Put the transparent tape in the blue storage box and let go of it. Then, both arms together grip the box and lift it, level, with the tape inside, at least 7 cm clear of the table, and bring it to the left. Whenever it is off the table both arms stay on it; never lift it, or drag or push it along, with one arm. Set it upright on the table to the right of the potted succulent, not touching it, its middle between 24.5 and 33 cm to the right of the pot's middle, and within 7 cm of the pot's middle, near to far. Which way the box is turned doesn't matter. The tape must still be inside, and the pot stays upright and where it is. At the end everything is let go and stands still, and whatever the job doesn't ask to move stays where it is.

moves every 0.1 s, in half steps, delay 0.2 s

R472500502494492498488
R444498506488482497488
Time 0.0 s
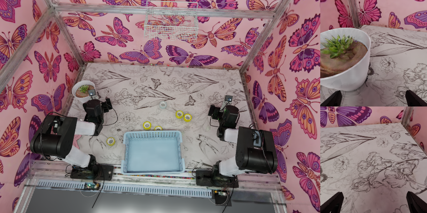C560 R594706373519543588598495481093 L414702386473540587596502529093

R404494511482470495493
R385482516480462493500
R369480517475456490500
R362490511469454488500
R356498506465452486500
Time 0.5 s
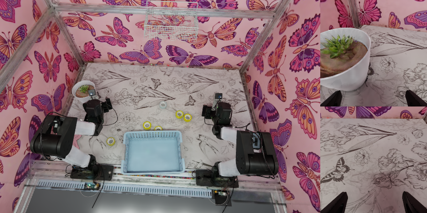C560 R579706375504551586600494498081 L414702386473540587596502529093

R358504502463452486500
R358514498459452485500
R359518496457452485500
R363516493459452485500
R369514491459450487500
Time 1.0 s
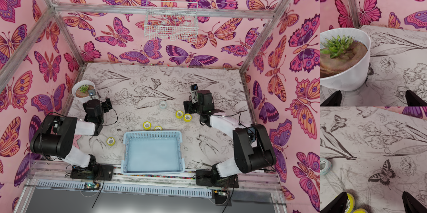C560 R546702380480567572593491535081 L414702386473540587596502529093

R385518488461454487500
R397518485463456488500
R417524482469464490500
R429524481475470492500
R457522481482480495500
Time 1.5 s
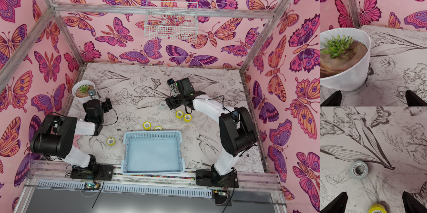C560 R524702383468579552581494558081 L414702386473540587596502529093

R475514484488486497500
R489506489494492498500
R492500495496494498500
R490498497498494500500
R490498499498494500500
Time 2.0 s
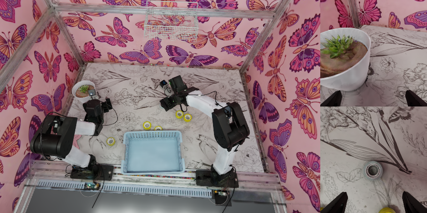C560 R518706381467584543576497565081 L414702386473540587596502529093

R490498499
R492502499
R496502496
hold
hold
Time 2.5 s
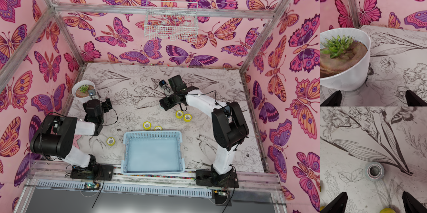C560 R517705381466584541575498567081 L414702386473540587596502529093

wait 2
R495522508
R487544517
R482564523
R478572528
R478560530506502504500
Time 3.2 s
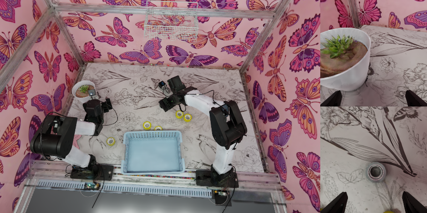C560 R516711381466586539574499567081 L414702386473540587596502529093

R480550529508502503500
R484538527508502503500
R488534523506502504500
R493518519506504504500
R495506514506504504500
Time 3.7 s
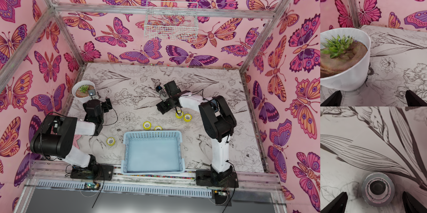C560 R513722384466586538573499568081 L414702386473540587596502529093

R497496512506504504500
R499498510
R498498506
R500500506
R500502504
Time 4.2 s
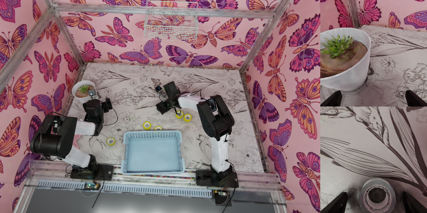C560 R512724386465585540573498568081 L414702386473540587596502529093

R502504502
R504504498
R506506498
R506506496
R504504498
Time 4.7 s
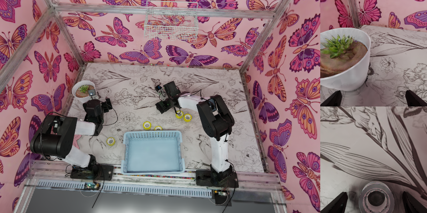C560 R511723387464584541574498567081 L414702386473540587596502529093

hold
hold
hold
R502502498500500498460
R502500498500500498460
R500500498500500498460
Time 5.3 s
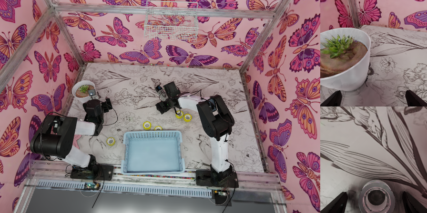C560 R512724386465584541574498567062 L414702386473540587596502529093

R500500498500498500460
R500500498498498500460
R500500498498498500460
hold
hold
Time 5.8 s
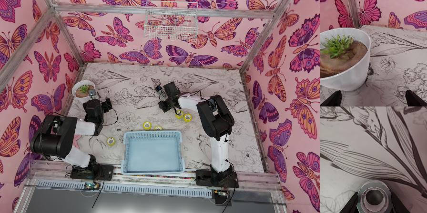C560 R512724386465584541574498567044 L414702386473540587596502529093

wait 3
R499476486
R498454472
R494426442500490500490
R489400423502480502490
R483380403506468504490
R481378391506458504490
R479388373502452504490
R481400363500450502490
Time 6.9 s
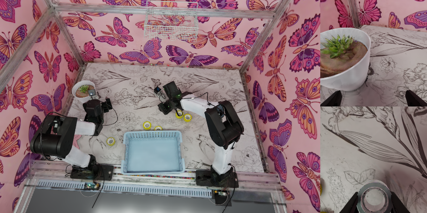C560 R511711375463585537568497574044 L414702386473540587596502529093

R482414353498448502490
R484422347498448502490
R485440343496446500490
R485454339496446500490
R488488348496446500490
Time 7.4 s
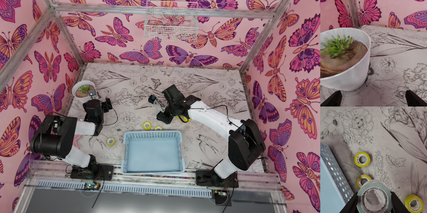C560 R505691347452584523539497592044 L414702386473540587596502529093

R488514358496448502490
R488550379498448504490
R483570395500448506490
R475580424503462510490
R466576446507476516490
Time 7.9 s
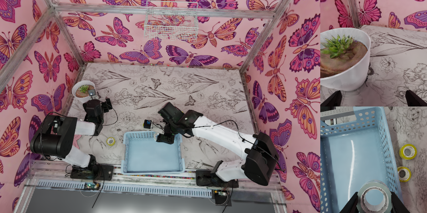C560 R504696321451587504509500600044 L414702386473540587596502529093

R460570469507488518490
R457568481507496518490
R458556495507500518490
R460546501507504518490
R462530507507504518490
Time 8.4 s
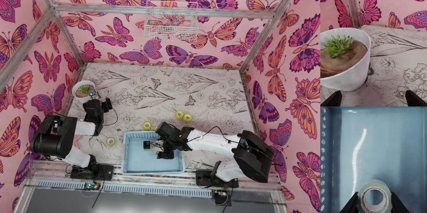C560 R503717308452588495493502600044 L414702386473540587596502529093

R464522508507504516490
R471508510507504514490
R477498510507504512490
R486496505505504508490
R490496503502502506490
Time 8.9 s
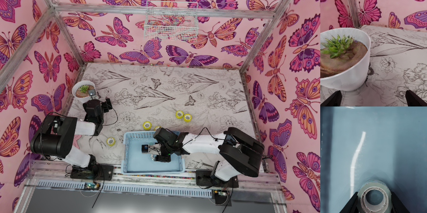C560 R499722308449586497494500600044 L414702386473540587596502529093

R492496503502502506490
R492498503502502506490
R494498502
R496496502
R496496502
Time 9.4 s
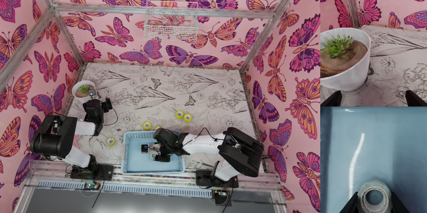C560 R498722309447585498494499600044 L414702386473540587596502529093

R498496500
hold
hold
hold
hold
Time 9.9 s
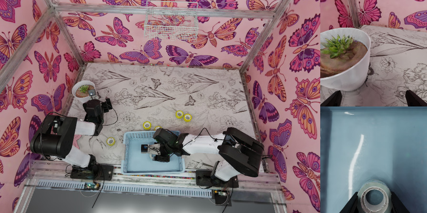C560 R498722309446584499495498600044 L414702386473540587596502529093

R500498500500500500520
R500498500500500500520
R500498500500500500518
hold
hold
hold
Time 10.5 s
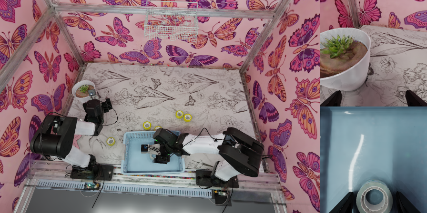C560 R498722309446584499495498600062 L414702386473540587596502529093

R502488500 L515494489498512502500
R504476500 L533488480494522502500
R506462498 L556478464490538505500
R506454498 L571470455488550505500
R504446496 L589476446482560507500
R506444494 L596492437477566510500
R507440487 L602502431471570512493
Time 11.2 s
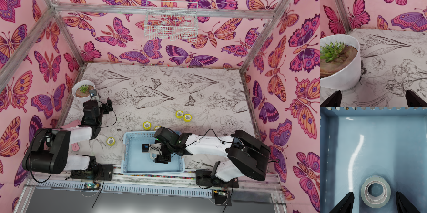C560 R499717308445584499495497600062 L421696382486540591599503514093

R509436485500500498500 L601506427469572512493
R511432483 L603500429471574512484
R513430483502502498500 L604486431475574510488
R513436481502502498492 L606478431477574510482
R515444479500502496492 L603478427477574510488
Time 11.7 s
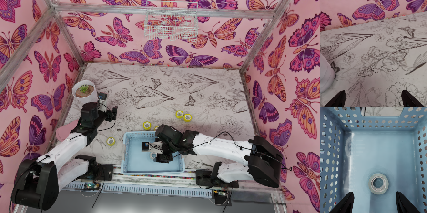C560 R499704306443582500494496600062 L439693371520550584596507472078

R517458479500502496493 L601480423479574509483
R515468479 L599480421478572507489
R514476473 L597484419478572507493
R514480469502502498500 L595486419480572507500
R512484463 L593494419480572507500
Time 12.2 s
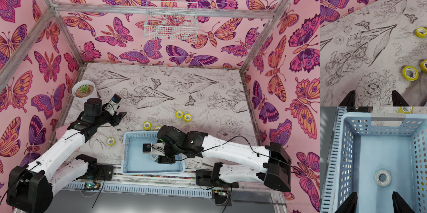C560 R501694301443582501494494600052 L462688359552562558571506430053

R513490459504504502500 L591496420480570507500
R513502457502506500500 L587500422482570505500
R515512459502508498500 L583500426482568503500
R510512465502508498500 L572502433484562503500
R506512470502508498500 L564502439486558501500
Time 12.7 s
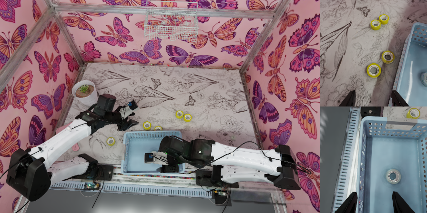C560 R503691290441581501491492599052 L481690346566571524535499406053

R502508474502508500500 L554502446490546501500
R500508476502508500500 L551502450492538499500
R499506490502508500500 L536496463494524496500
R498502500502508502500 L521488479496514496500
R497502508502508502500 L511482491498508494500
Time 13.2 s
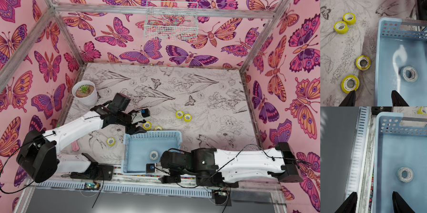C560 R505693283442582501491492599052 L491695337567574502510493401053

R496502506502506502500 L510482493498506494500
R494500506 L510482493498506494500
R494500504 L508482493498506496500
R494500504 L506486494
R496500502 L504492494
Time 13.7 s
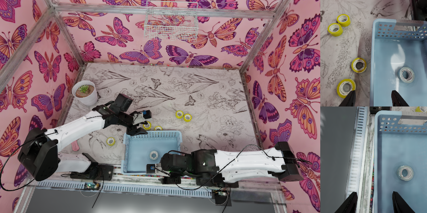C560 R505693283442581504494491599052 L493694336568573499507493401053

L500500494
L500502494
hold
hold
hold
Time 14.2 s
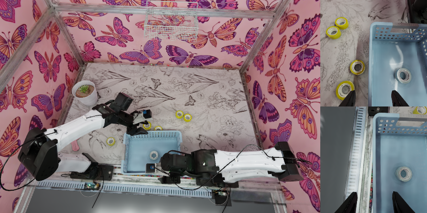C560 R504692284441581505495491599052 L493693335569573497505491400053

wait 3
R486528501 L514526505
R470556504 L526552506500502500500
R462574505 L536574506
R454568505 L534586506
R452542507501502510500 L530572506
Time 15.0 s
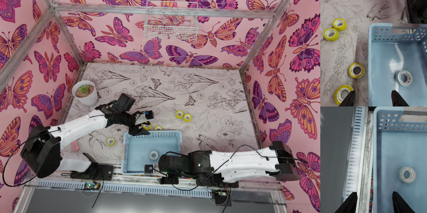C560 R503700284444583505495491599052 L496696335569573495502491400053

R454528507501502514500 L527554512506494498500
R464508506501500514500 L517534515508494497500
R476498506501500510500 L505522514506494500500
R482490505501500508500 L497516510504494500500
R488492503 L492516507502494502500
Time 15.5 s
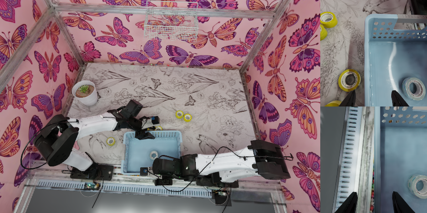C560 R498710284444583505495491599052 L502706334569572493500490400053

R492494505 L490518505500494504500
R494494504 L490520503500494504500
R496496502 L490518503500494504500
R496496502 L494512502500496504500
R496496502 L496504504
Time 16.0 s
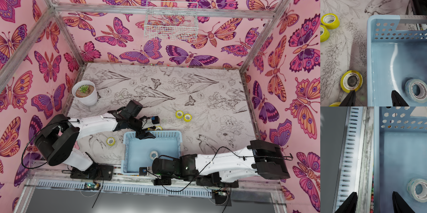C560 R497710284442582505495491599052 L502707335570572494501491400053

R498496500
R498496500
R498496500
R498496500
R498496500
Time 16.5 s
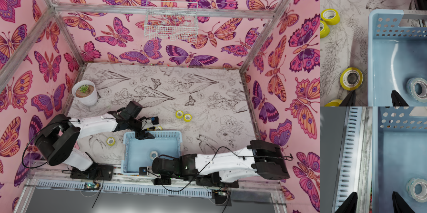C560 R497710284442582505495491599052 L501708335569573496502492400053

R498496500
R498496500
R498496500
R498496500
R498496500
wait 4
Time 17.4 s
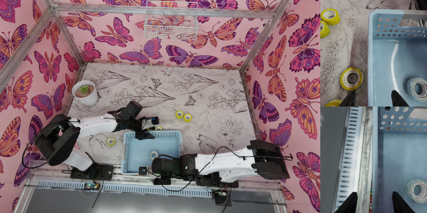C560 R496709284442581505495490599052 L501709335568573495502492400053

R500500500500500500460 L502498500500500500460
R502500500500500500460 L502498500500500500460
R500500500500502500467 L502498502500500500466
R500500500500500500487 L502498502500500498487
R502500498498500500495 L502498502500500498495
R502500498498500500495 L502498500500500498495
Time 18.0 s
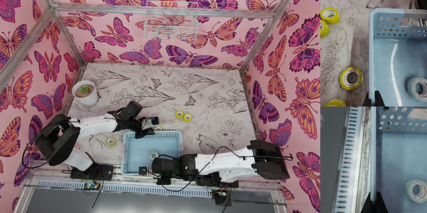C560 R496709284442581505495490599006 L501709335568573495503491400006

R500500498500500500495 L502498500500500498495
R500500498
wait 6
R500480502 L502478500
R500460502 L502458500
R498430506 L500428504
R497408508 L495404508
R491396519 L487392519502498502495
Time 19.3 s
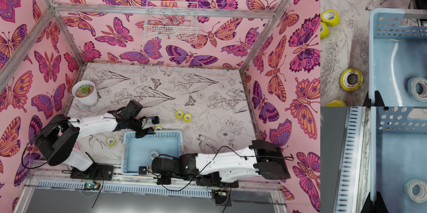C560 R497707285443582505496491599006 L502706335569572495502491400006

R486394529500494502495 L480392529502496502495
R481408543500492502495 L469406544500494502495
R477422552500488502495 L462420555498494502495
R471444568500486502495 L449442572498494504495
R468460582498484500495 L444462586496494504495
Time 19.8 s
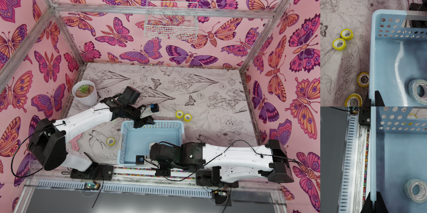C560 R495687291442581507497490599006 L501687342570571497504493400006

R464478593496482498495 L441480598494494504495
R463486597496480498495 L437488601494492504495
R463494599496480498495 L437496603494492504495
R463498597496480500495 L437500601494492506495
R463504597496480500495 L437506603494492506495
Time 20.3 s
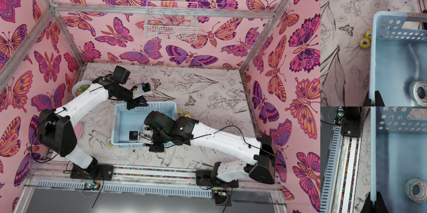C560 R488679313442581505493489599006 L492678363571571502510493401006

R463508597496480500495 L437510601494492506495
R463514597496478500495 L435516601494492504495
R463518597494478500495 L435522601492492505495
R464528593494480500495 L438532596492492505495
R464538587494480500495 L442542590492494505495
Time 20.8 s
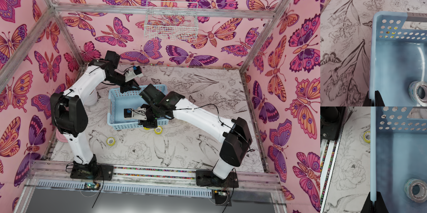C560 R480680340442581501486489598006 L480678391571570508517494402006

R469552570492482501495 L449558574492494505495
R474562558492482501495 L454568561492496505495
R481578539492484501495 L463584543492496505495
R484588529494486500495 L470590534492498505495
R489592517496488500495 L477592522494500504495
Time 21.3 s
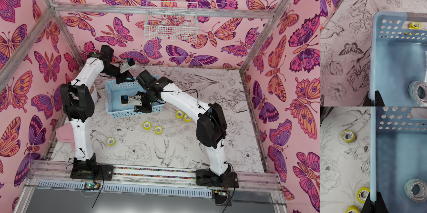C560 R474689358442581496480490598006 L471688409570571511523492403006

R491594511498490500495 L481592513
R492588505498490500495 L482586505
R494584498498490500495 L484582499
R496572496498490502495 L484570497
R498562494498492502495 L487560493
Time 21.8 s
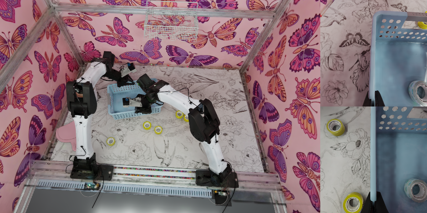C560 R473701362442581495479491597006 L469701413570571511523492403006

R497546492498492502495 L487544493
R497534490496490502495 L487532491
R497528490496492500495 L487526491
R497526490496492500495 L487526491
R497526488496492500495 L489526489
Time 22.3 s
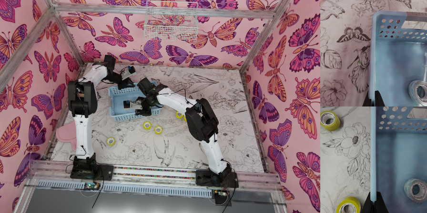C560 R473707362442581495479490597006 L469707413570571511523492403006

R499526490496492500495 L489526489
R499522490496492500495 L489522489
R501518490496494500495 L493516488
R501510490496496500495 L497510490
R501508490 L497508492
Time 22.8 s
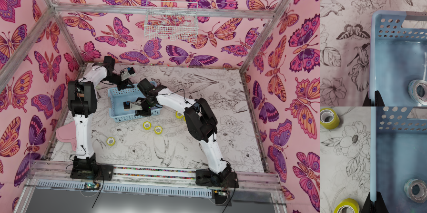C560 R472709362442581494477490597006 L468709413569571511523492403006

R501508490 L497508492
R501508492 L497508492
R503506492 L497508492
R503506492 L497508492
R501506492 L497508492
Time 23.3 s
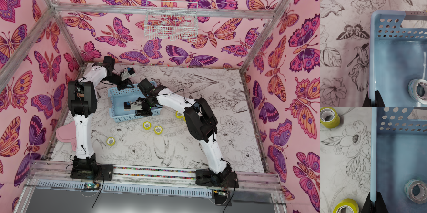C560 R472710362441581494476490597006 L468709413569571511522493403006

R504506494 L498508494
R504506494 L498508494
R504506494 L498508494
R504504494 L498508494
R504504494 L498506494
R504504494 L498506494
R502504496 L498506494
R502504496 L498506494
R502504496 L498506494
R502502496 L500506496
R502504496498500498537 L500506496496498502537
R502504496498500498537 L500506496496498502537
R500502502500500498525 L500502500500498500526
R495488514508502501500 L504492506
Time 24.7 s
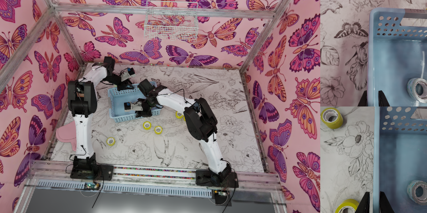C560 R473712359443581488475496597042 L467711411568573508522491403041

R491478521512502505500 L504492506
R489476521512502505500 L504492506
R489458521512502505500 L504472506
R491440519512502503500 L504452506
R497410516510502503500 L498422504
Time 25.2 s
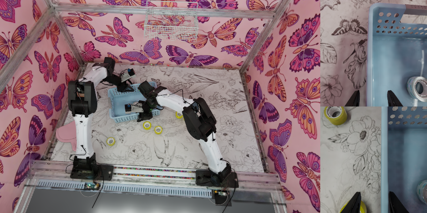C560 R473713359443581488475497597042 L467711411568573508522491403041

R507392510508502501500 L494392506506498498500
R520382507 L485366519514498495500
R532380504 L477356522518498493500
R532412502 L483386517518500493500
R528446498 L493420513516500493500
